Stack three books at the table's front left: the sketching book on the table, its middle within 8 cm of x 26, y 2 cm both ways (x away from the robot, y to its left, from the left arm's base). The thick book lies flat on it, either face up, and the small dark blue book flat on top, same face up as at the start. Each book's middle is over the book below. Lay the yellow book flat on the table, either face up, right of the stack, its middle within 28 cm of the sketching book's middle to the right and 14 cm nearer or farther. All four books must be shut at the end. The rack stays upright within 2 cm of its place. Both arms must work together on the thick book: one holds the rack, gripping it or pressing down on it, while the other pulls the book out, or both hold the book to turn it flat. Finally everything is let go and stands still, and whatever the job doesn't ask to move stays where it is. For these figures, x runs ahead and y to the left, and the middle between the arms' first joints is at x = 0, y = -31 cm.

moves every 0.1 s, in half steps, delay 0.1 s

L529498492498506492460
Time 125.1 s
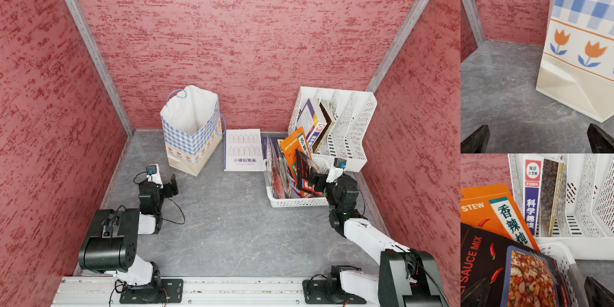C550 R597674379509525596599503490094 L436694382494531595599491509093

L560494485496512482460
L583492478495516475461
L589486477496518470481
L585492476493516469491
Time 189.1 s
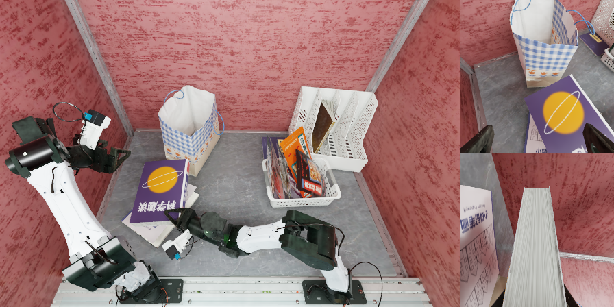C550 R452679333409509541489401496036 L421624360536558573590499457085

R469508498508504519490
R475516497506504517490
R483518497505504515490
R489522498505504513490
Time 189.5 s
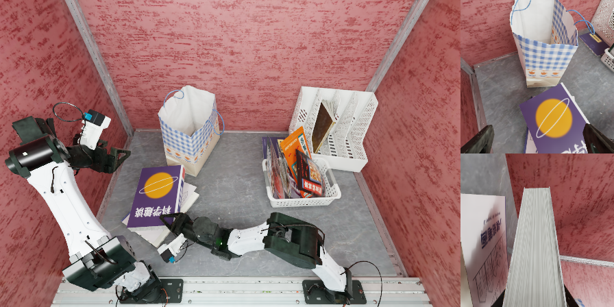C550 R446689333410511541486401497036 L421624360536558573590499457085

R498526498502506512490
R498526498502506512490
R498526498502506512490
R498522498501506514490
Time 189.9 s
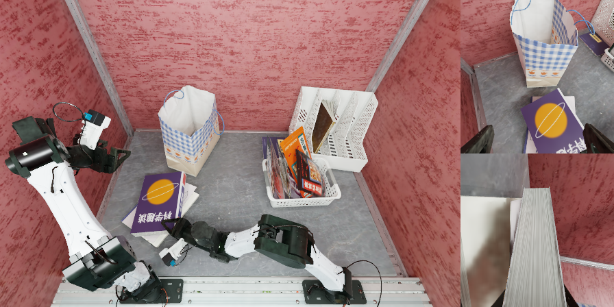C550 R446700333410517541480402498036 L421624360536558573590499457085

R498518498501504514490
R498518498499506513490
R500528500496504509490
R502542498493504504490
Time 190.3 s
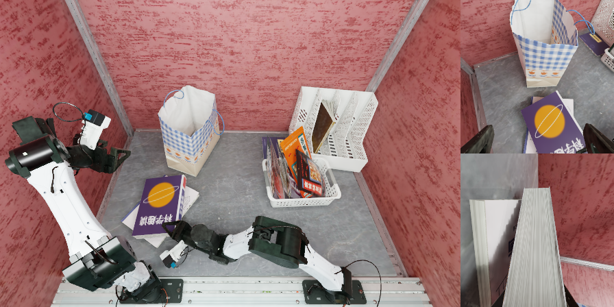C550 R445705333411517541481402498036 L421624360536558573590499457085

R505538497493504504490
R507550496491504498490
R509558496489504496490
R511566496489504494490
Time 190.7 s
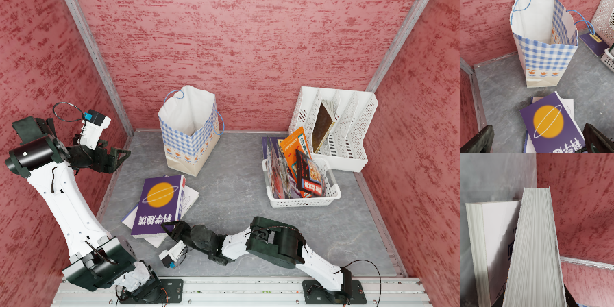C550 R444705333410515542483401499036 L421624360536558573590499457085

R513566495488504492490
R515570495488504490490
R515576493487504488490
R515582493485504487490
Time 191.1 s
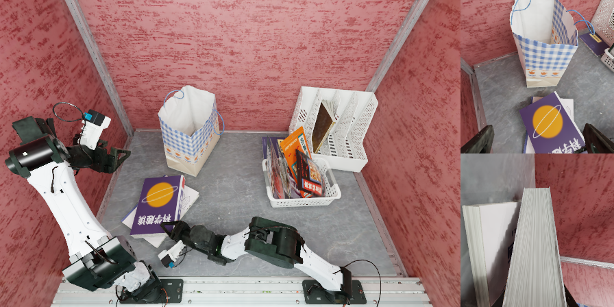C550 R444706333410514542484401499036 L421624360536558573590499457085

R517588492485504487490
R519592492485504485490
R521594492484504483490
R521592492486504481490
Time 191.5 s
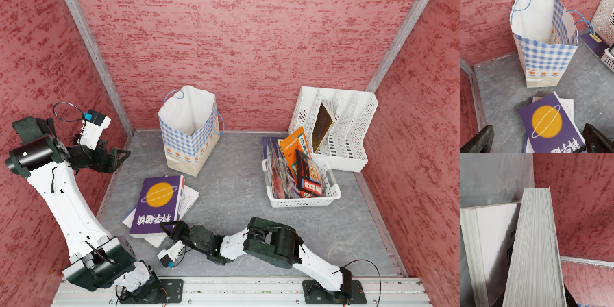C550 R443706334410513542486401500036 L421624360536558573590499457085

R523592491486504481490
R523592491486504481490
R523592491486504481490
R523592491486504481490
R523592491486504481490
R523592491486502481490
R523590491488502480490
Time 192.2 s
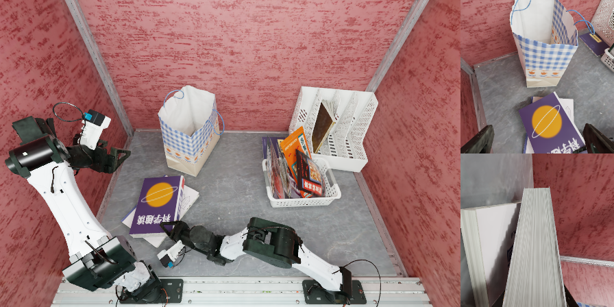C550 R443706334410512542487401500036 L421624360536558573590499457085

R521586492487502478490
R521584492487502476490
R521584492487502476490
R521586492489502476490
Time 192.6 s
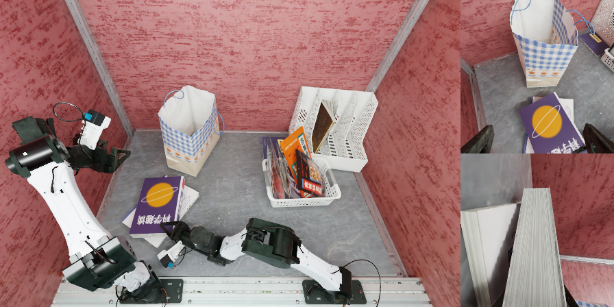C550 R443706333410510542489401500036 L421624360536558573590499457085

R521586492489502476490
R521586492489502476490
R521584492489502476490
R521584492489502476490
R521584492489502476490
R521584492489502476490
R521584492489502476490
R521584494489502476490
R521582494489502476490
R521580494489502476490
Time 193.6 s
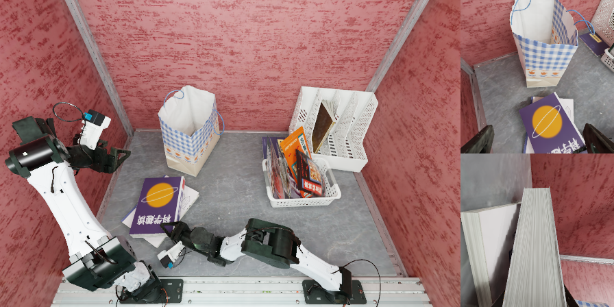C550 R443707333410510542489401500036 L421624360536558573590499457085

R521578494488502474490
R521578494488502474490
R521578494488500474490
R522578495488500474490
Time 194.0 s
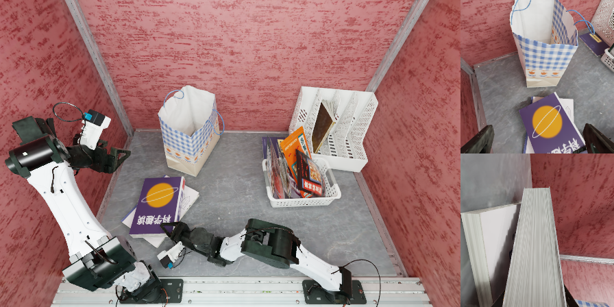C550 R443707333410510543489401500036 L421624360536558573590499457085

R522578495488500474490
R521578494488500474490
R521578494488500474490
R522578495488500474490
R520578496488500474490
R522580495488500474490
R522578495488500474490
R521578494488500474490
R520578496488500474490
R522578495488500474490
R521578494488500474490
R521578494488500474490
R522578495488500474490
R510576498481502467540 L500500500500500500460
R498572502475502460540 L500500500500500500460
R498568500470502453540 L500500500500500500460
R500500500500500500512
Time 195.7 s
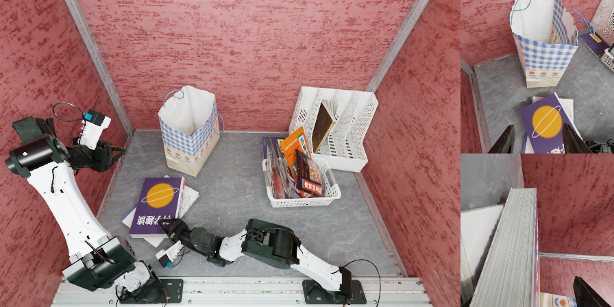C550 R442703333410506543493400500075 L421624360536558573590499457041

R500500500500500500508 L500500500500500500510
R512506498 L500500500500500500520
R506510499 L500500500500500500511
R506510499
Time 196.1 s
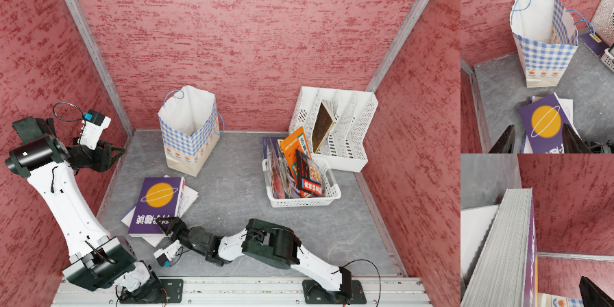C550 R441702334410506544493400499084 L421624360536558573590499457045

R506510499
R504526499494498489500
R500540500488498482500
R498554502482500473500
R496570503479500466500
R496584503473500459500
R498598502469498451500
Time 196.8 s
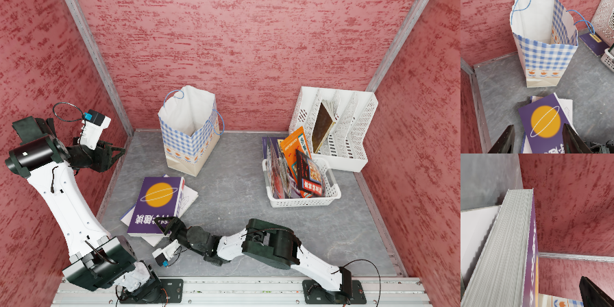C550 R440702334411508544491400501084 L421624360536558573590499457046

R514606497467498448500
R531614491465498442500
R561614479465498438500
R585612468464498434500
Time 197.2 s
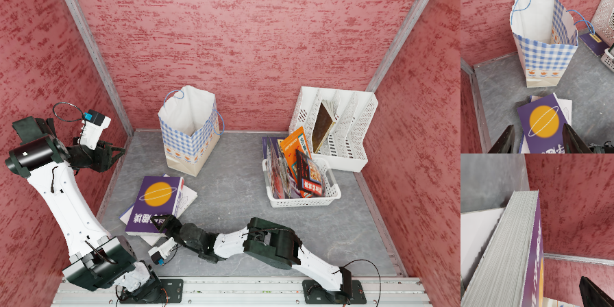C550 R437703335412517544484401506084 L421624360536558573590499457046

R606608458463498432500
R614602450464498434500
R615564452458502443500
R607510455452506457500
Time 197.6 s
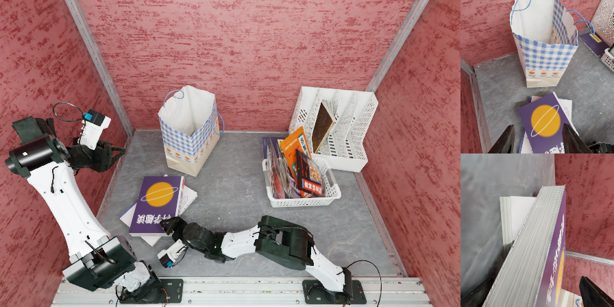C550 R448707331417536543467407516084 L421624360536558573590499457046

R599470465448512468500
R592448471444518477500
R595448474443522479500
R599460477440522476500
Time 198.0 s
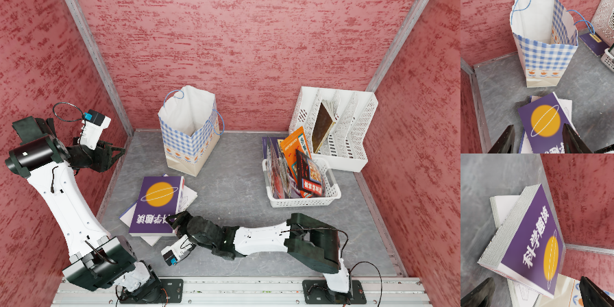C550 R456690327420543541469411533084 L421624360536558573590499457046

R584506482449516472500
R564538485461510471500
R550564487471504469500
R547572490477502470500
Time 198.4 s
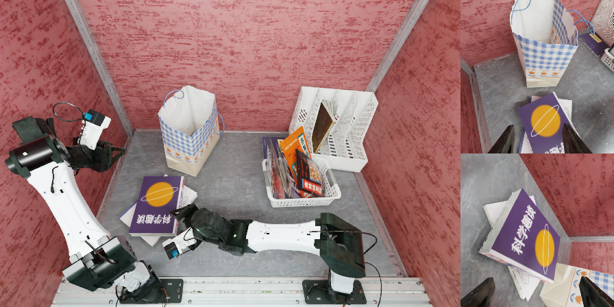C550 R461679325421548539473417548084 L421624360536558573590499457046

R541562491482500473500
R539558492483500475500
R539556492483500475500
R539556492484500475500
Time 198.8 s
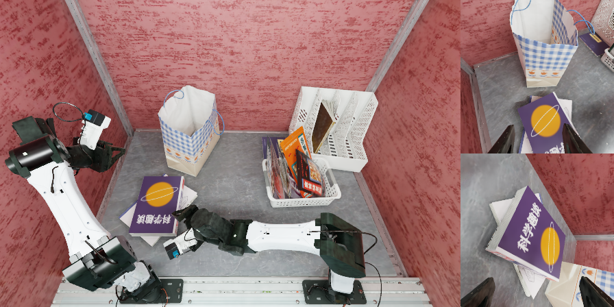C550 R462680325423550539472418550084 L421624360536558573590499457046

R537556492484498475500
R537554492485498477500
R538554494485498477500
R538554494485500477500
R538554494485500477500
R538554494485500477500
R538554494485500477500
R538554494485500477500
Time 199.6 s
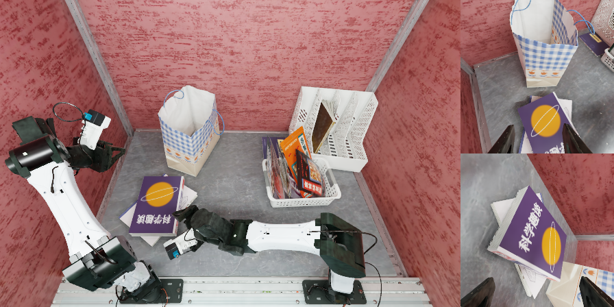C550 R462681325423551538472419551084 L421624360536558573590499457046

R536550495487500476500
R533546493490500480500
R527538490492498481500
R523532491493498485500
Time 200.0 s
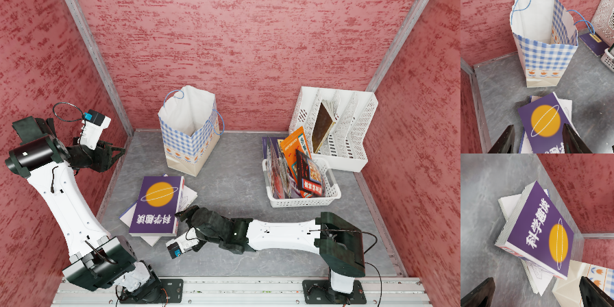C550 R464684325425555536469422554084 L421624360536558573590499457046

R523528493495498485500
R521528494495500487500
R522526495495500487500
R521526494495500487500
R522526495495500487500
R546508503492508491470 L500500500500500500474
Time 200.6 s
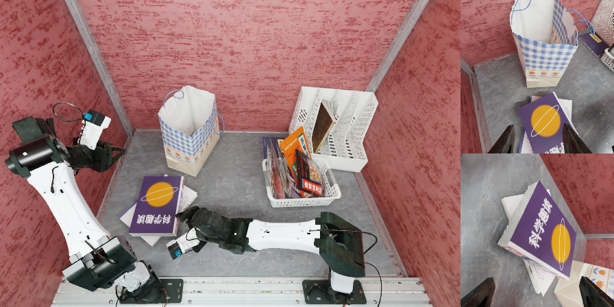C550 R464684325425556536468422554084 L421624360536558573590499457046

R570492510489518496470 L500500500500500500474
R589474516488526500484 L500500500500500500487
R568474512490522502500
R567476517490524502500
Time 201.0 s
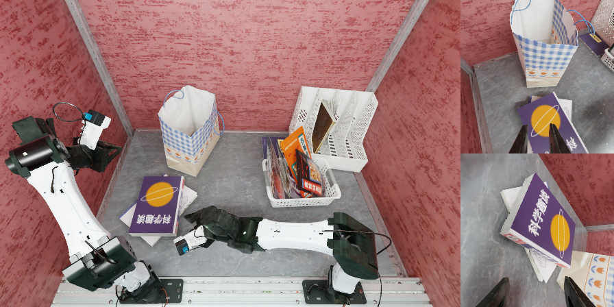C550 R472680326426555538474424559055 L421624360536558573590499457021

R575486519488526500500
R591488524485532499500
R574490519489526496500
R571484518489526498500
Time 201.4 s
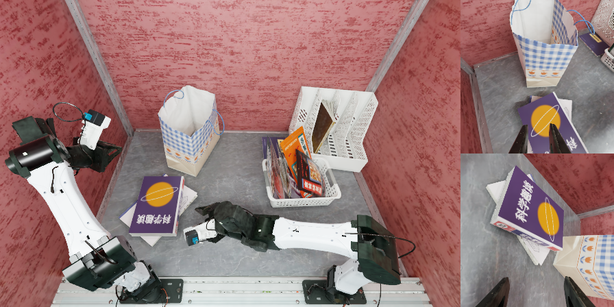C550 R480673329426551544487425565055 L421624360536558573590499457021

R577490517487528499500
R592490522485532499500
R575496517489526496500
R575494517489526496500 L527514504499500494500
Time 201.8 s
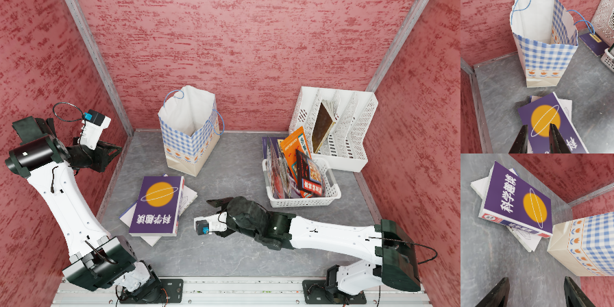C550 R489665332428548551500427568055 L421624360536558573590499457021

R579498518487528497500 L555526507498502490500
R592494522485532497500 L576534511497502486500
R575500517487526495500 L553512507501498494500
R575496515487526497500 L543506511503494495500
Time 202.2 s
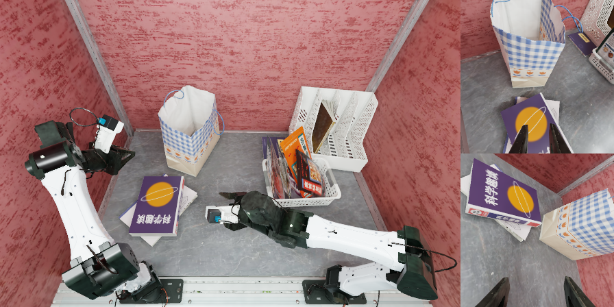C550 R498658335432545558513430570055 L431630360544558569588490453021

R577500517485526495500 L546514517503492493500
R590490520483532497500 L563530517500494490500
R572494513487526497500 L544516513501492494500
R572488513487526499500 L537510519505490495500
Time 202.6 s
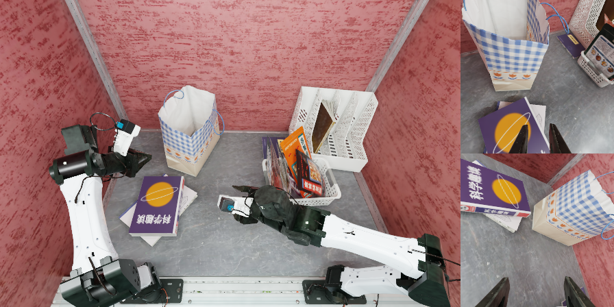C550 R507653338437545563525435572055 L442635361549557566586482452021

R575482515487526499500 L543510522505490493500
R586470523486532503500 L561524520502492489500
R568476514490524500500 L541512518505490493500
R568476512488524500500 L536508523507488492500
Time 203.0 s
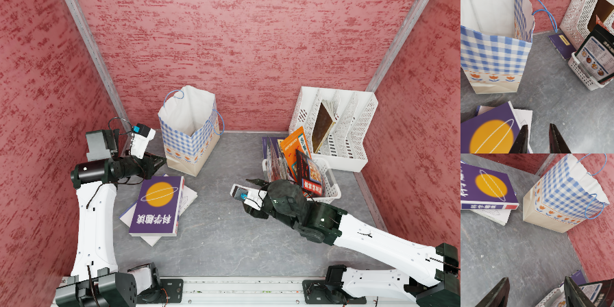C550 R517648341442544569538440570055 L453640362553556563584475451021

R574482513486526501500 L542508526507488492500
R585476517484532501500 L560518524506490491500
R569482508488524500500 L541508522507490492500
R567482508486524501500 L538504525508488490500
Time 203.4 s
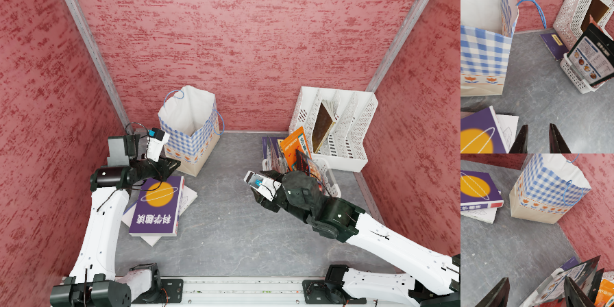C550 R526641344448544574550445567055 L463646363557555561582469451021

R574486513484526501500 L543502530510488490500
R586480519482530504500 L563514528508490488500
R565488507486520501500 L544504524508490490500
R563496507486518503500 L539500529510488488500
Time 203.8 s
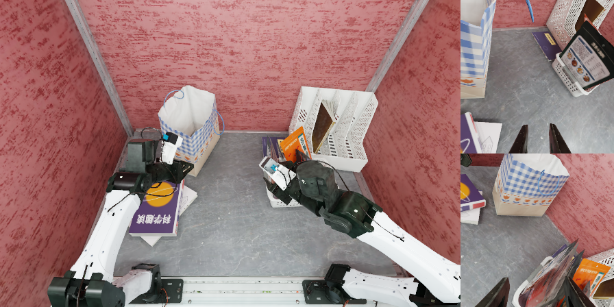C550 R536634349457543579562451561055 L473651364561554559579463452021

R566506513484518503500 L544504534509486486500
R576508523483522506500 L562516534507490484500
R556506513486516503500 L545510529508490488500
R550510514487514507500 L539510541505486487500
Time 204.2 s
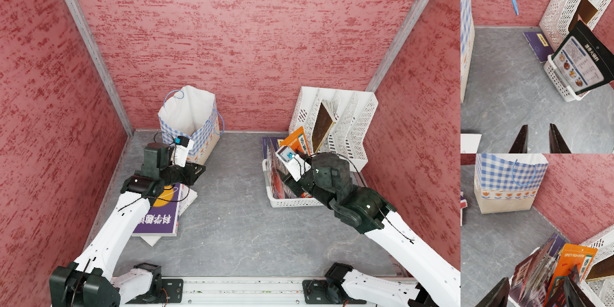C550 R547632354465544583572457554055 L483656365564551558577457452021

R554518522487514507500 L542512546503484483500
R566522533488518509500 L553522550498486482500
R569526539488518511500 L556532552494486479500
R561532538488516513500 L549530557491484477500
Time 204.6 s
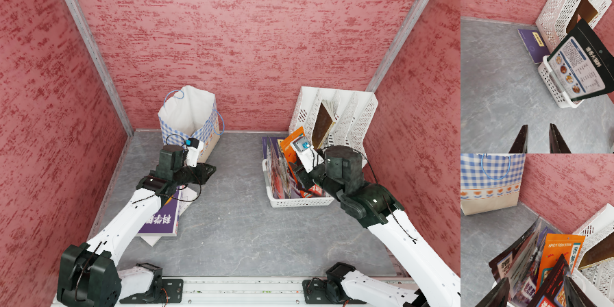C550 R557632359472544585581462546055 L491662369566550556574449456021

R555536540488514513500 L545524560491482477500
R554538544487514515500 L543522560491482475500
R555538548487514515500 L545520560491482475500
R553540548487514515500 L543514560493484475500
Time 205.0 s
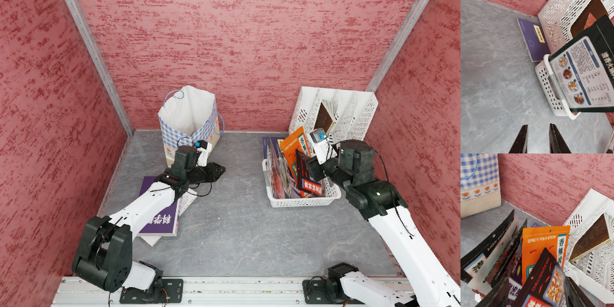C550 R569633367479544588588470536055 L499671375568550553571438467021

R553540546487514515500 L544510562493484475500
R553540548487516517500 L546506566492484473500
R555538548489516517500 L549496567494484473500
R555536550489518517500 L552496565494486473500
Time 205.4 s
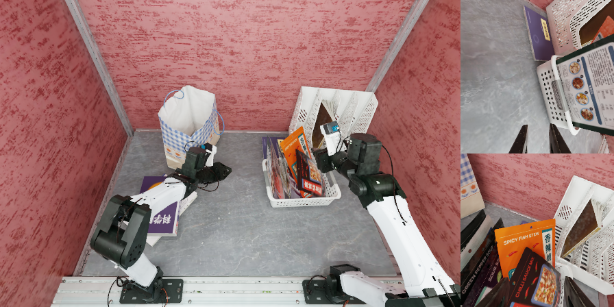C550 R580636375486545588594478526055 L506681381570551550567428480021

R557532549489518517500 L554500564492488473500
R557528549489518517500 L553500560492488473500
R558522551492518518500 L553504560490490473500
R558516553495518517500 L555506558488492474500
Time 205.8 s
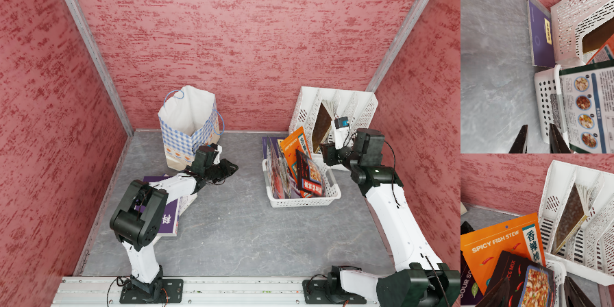C550 R591641384493548588598487515055 L513688388572549548560420491021

R555516550495516517500 L555502556491494475500
R552524554493514518500 L557504556489496478500
R549528559493514518500 L560508553487498478500
R537526551495510515500 L553502546490498480500
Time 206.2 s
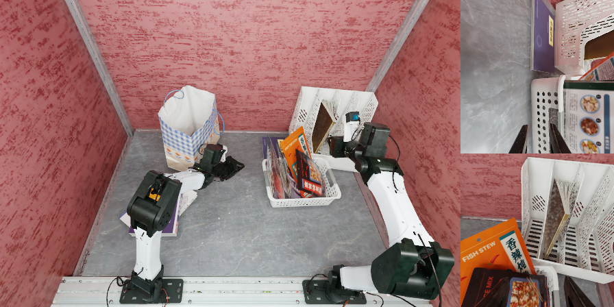C550 R602643393498548588600495504055 L520694395576548544552415502021

R532534555495508513500 L555510546486500481500
R531536559495506515500 L559516547482502481500
R522528546496504511500 L549508541488502484500
R518532545494504511500 L546516533485504487500
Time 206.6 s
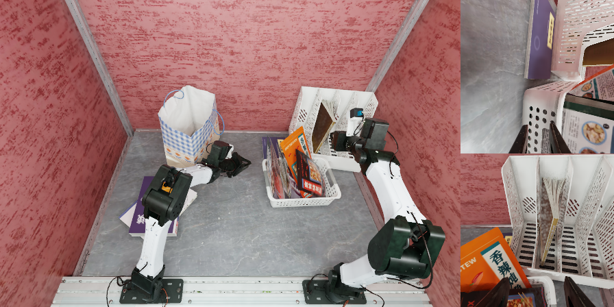C550 R608648402500549587600502499055 L528698402581545539545411509021

R512530538494502509500 L542520526483504489500
R513528542496500509500 L545518531483504489500
R510530531495500507500 L535514521488502492500
R509530525495500507500 L520510510493500495500
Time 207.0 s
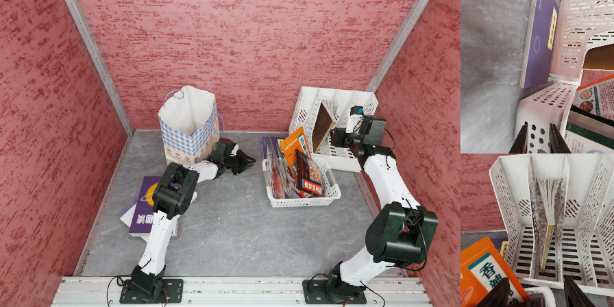C550 R610651408499549587600507497055 L534701407584543533540410516021

R507526523495500505500 L511502506
R507522525495500505500 L509496506
R507524523495500505500 L508496509
R506526519493500506500 L508496509
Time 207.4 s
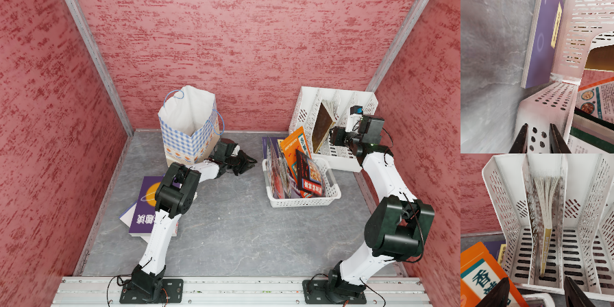C550 R612653411499549587600509496055 L535702407585543531539410518021

R506526517493500506500 L508496509
R506526517493500504500 L508496509
R506526517493500504500 L508496509
R504524511493498504500 L508496509
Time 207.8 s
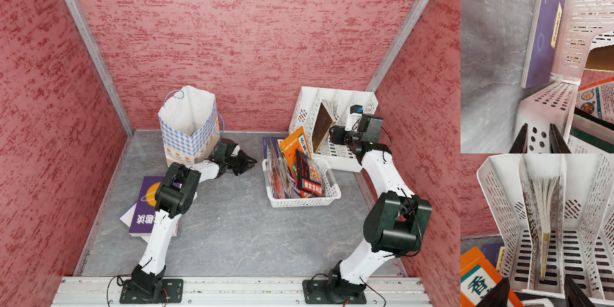C550 R612654414498549587599511496055 L535702407585543531539410519021

R504522507495498503500 L508496509
R502520502494498501500 L506496509
R500518502494498501500 L504498509
R500522500492498502500 L502498508
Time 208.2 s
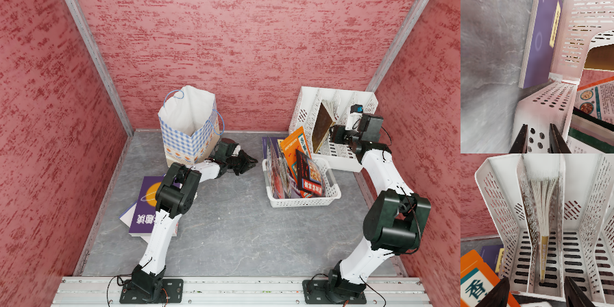C550 R613655415498548587599511496055 L536702407585543531539410518021

R500522500492498502500 L500498508
R500522500492500502500 L499498506
R500522500492500502500 L499498506
R500522500492500502500 L499498506
R500524500492500500500 L499498506
R500524500492500500500 L499498506
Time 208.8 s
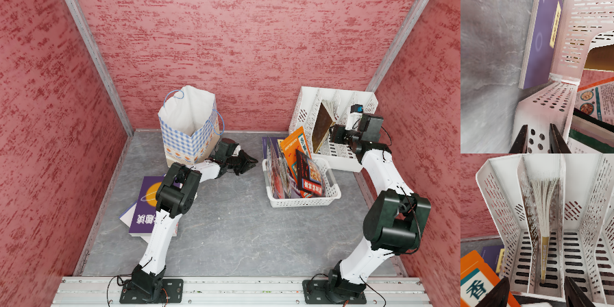C550 R613654415498548588599512496055 L536702407585543531539410518021

R500522500492500500500 L499498506
R500522500492500500500 L499498504
R500522500492500500500
R500522500492500500500
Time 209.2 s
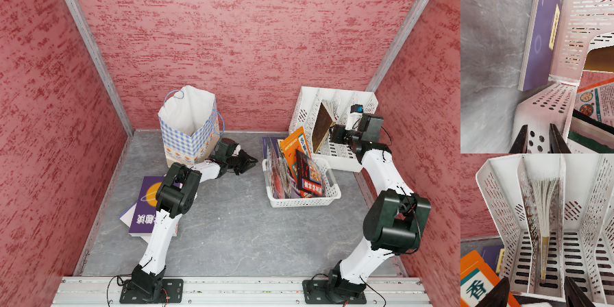C550 R613654415498548588599512496055 L536702407585543532539410518021

R500522500492500500500
R502520500492500500500
R502514498494500499500
R501506496
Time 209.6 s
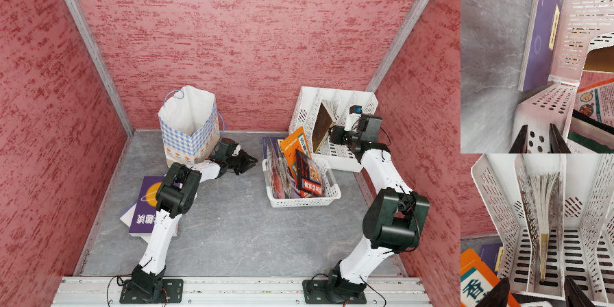C550 R613657416497550586599512496055 L536702407585543532539410518021

hold
hold
hold
hold
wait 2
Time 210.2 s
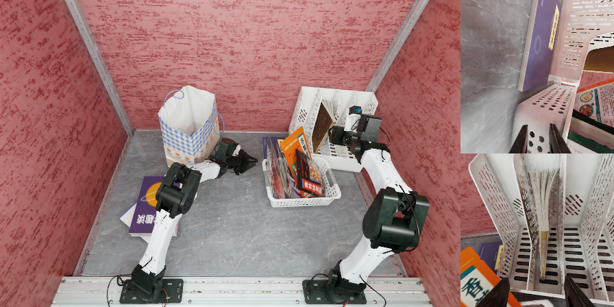C550 R613657415497551586599513496055 L536702408585542532539409518021

hold
hold
hold
R500496500
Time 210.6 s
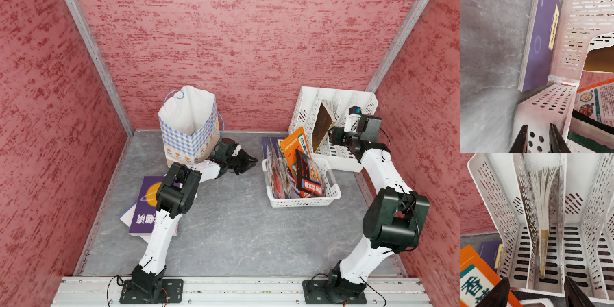C550 R613658415497552585599512496055 L536702408585542532539409518021

R500496500 L512520500500506498500
L524540499500512498500
L536558497500516498500
L541568489498520498500
L540550486500518498500
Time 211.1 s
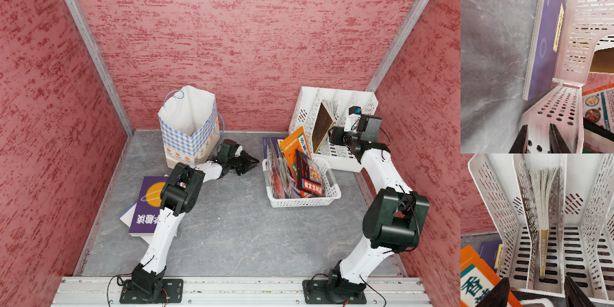C550 R613658415497552586599512496055 L539708409586542530538409517021

L540530487502516498500
L535512491504512497500
L533508493504508497500
L531514490502506500500
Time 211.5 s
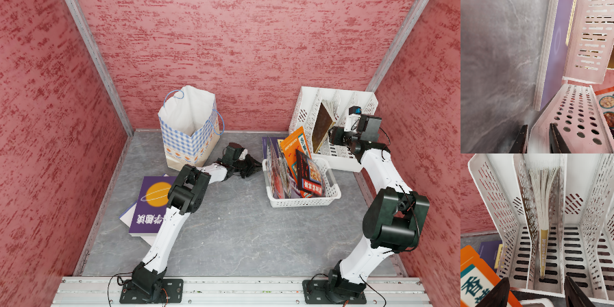C550 R613658415497552586599512496055 L545713409588541526538409515021

L529518492
L530516496
L528518498
L529520494495502503500
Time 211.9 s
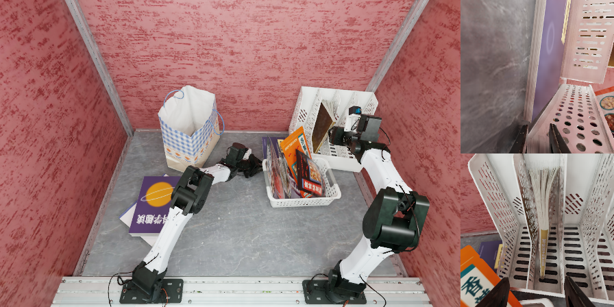C550 R613658415497552586599512496055 L550713410588539526537408511021

L529520490493504504500
L528522486493504504500
L529522482493506504500
L530522479493506504500
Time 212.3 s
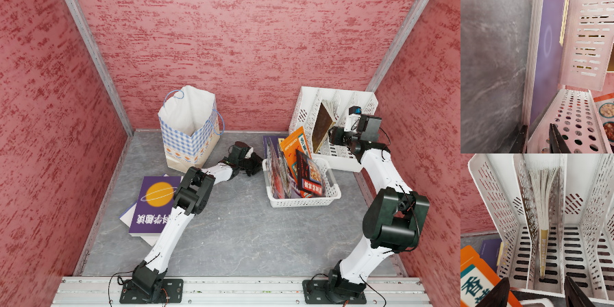C550 R613658415497552586599512496055 L552713413588539527537408511021

L532522479493506504500
L530522475493506504500
L527522472493508504500
L524520470493508504500
